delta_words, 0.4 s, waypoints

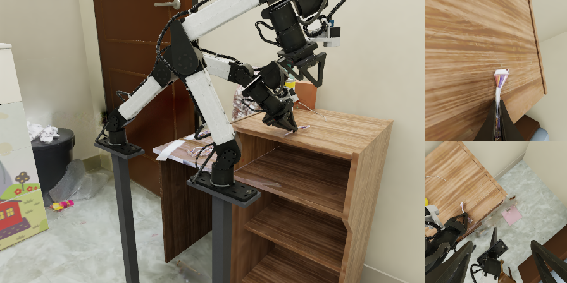R 243 129 809, 48 88 9, 19 0 -98, 94. L 261 314 972, 71 71 -1, 54 -55 -65, 6. Camera 523, 0 35 94, 100 0 0

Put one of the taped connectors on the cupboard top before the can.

R right 0 L away 4 tipaway 1 ccw 2 close 6
